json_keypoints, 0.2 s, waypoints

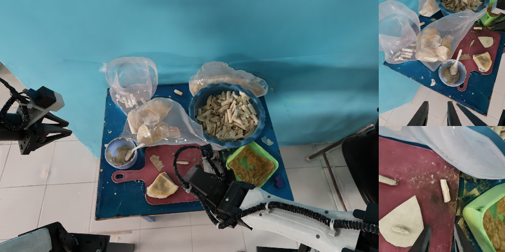R 224 -83 50, 59 3 -81, 31 -93 19, 30. L 260 296 237, 37 -59 -72, -85 -53 0, 23. Camera 29 -20 735, 46 3 -89, 6 -100 0
{"right": {"points": [152.9, -86.4, 147.1, 216.2, -60.1, 45.6, 231.5, -106.6, 55.3]}, "left": {"points": [215.6, 366.7, 322.9, 241.6, 284.1, 237.0, 278.3, 307.1, 237.0]}}

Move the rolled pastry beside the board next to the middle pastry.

{"right": {"points": [153.4, -74.1, 137.4, 239.5, -53.5, 52.6, 242.8, -103.3, 58.8]}, "left": {"points": [215.7, 366.8, 322.9, 241.3, 284.0, 237.0, 278.6, 307.3, 236.9]}}
